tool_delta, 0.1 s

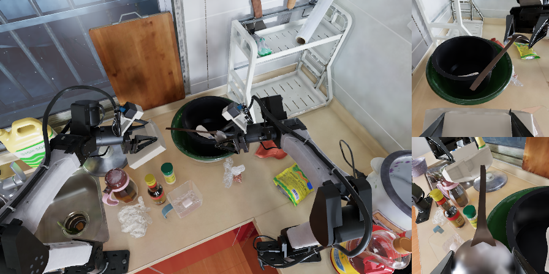R 37 648 424, -92 38 9, 20 25 95, 57. L -182 613 429, 84 39 37, 42 -3 -91, 60. Camera 875, -1 83 55, 100 1 0

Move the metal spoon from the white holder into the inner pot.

R520533487482489498493 L508503496500503503490
